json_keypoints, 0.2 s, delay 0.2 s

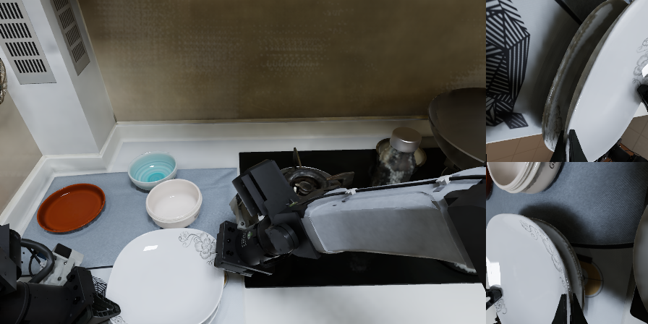R 260 31 54, 21 59 -78, 9 -81 -58, 5. L 179 200 52, 31 -54 -78, 40 -68 62, 5. Camera -64 -11 569, 75 0 -66, -2 -100 -2
{"right": {"points": [234.6, -39.8, 147.3, 259.3, 40.6, 60.9, 261.5, 20.7, 46.5]}, "left": {"points": [141.8, 264.6, 146.0, 183.5, 191.6, 59.5, 173.7, 208.3, 44.2]}}

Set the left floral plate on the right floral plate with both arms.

{"right": {"points": [234.7, -41.1, 152.0, 256.6, 45.3, 69.3, 259.8, 13.3, 46.1]}, "left": {"points": [140.8, 269.0, 153.1, 184.7, 194.6, 67.6, 167.9, 222.1, 44.2]}}
